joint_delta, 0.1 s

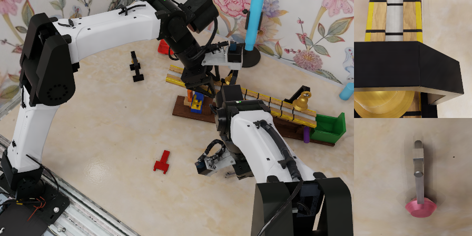R joints 38 114 84 -58 21 -99, 339 -124 56, 25 -26 -93, 70 71 -1, 55. L joints -22 124 114 -56 27 44, 445 43 142, 16 -55 -82, -95 -32 2, 59. Camera -7 -140 714, 46 30 -83, 54 -84 -1

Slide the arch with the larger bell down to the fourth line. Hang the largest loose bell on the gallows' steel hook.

R500480499495485475501 L501500504514494499501
